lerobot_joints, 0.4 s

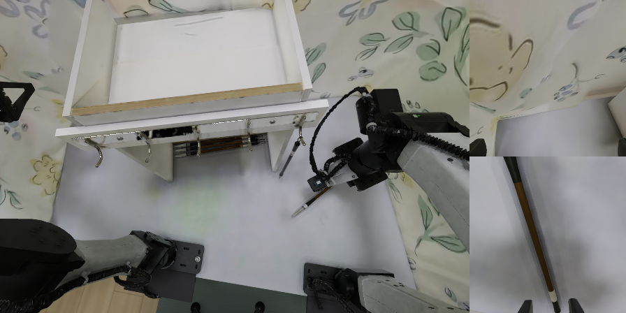R joints 7 87 61 -62 0 -115, 258 -198 79, 3 0 -100, 84 54 2, 26. L joints 64 91 96 -61 48 47, 276 504 307, 83 1 -55, 1 -100 0, 94. Camera 89 12 614, 31 12 -94, 15 -99 -7
{"right_j1.pos": 7.2, "right_j2.pos": 87.2, "right_j3.pos": 60.7, "right_j4.pos": -61.8, "right_j5.pos": 0.4, "right_j6.pos": -115.4, "right_grip.pos": 27, "left_j1.pos": 63.8, "left_j2.pos": 90.8, "left_j3.pos": 96.1, "left_j4.pos": -60.7, "left_j5.pos": 48.0, "left_j6.pos": 47.5, "left_grip.pos": 100}

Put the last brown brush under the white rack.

{"right_j1.pos": 6.9, "right_j2.pos": 86.5, "right_j3.pos": 60.7, "right_j4.pos": -64.6, "right_j5.pos": -0.1, "right_j6.pos": -116.7, "right_grip.pos": 28, "left_j1.pos": 63.8, "left_j2.pos": 90.8, "left_j3.pos": 96.1, "left_j4.pos": -60.7, "left_j5.pos": 48.0, "left_j6.pos": 47.5, "left_grip.pos": 100}
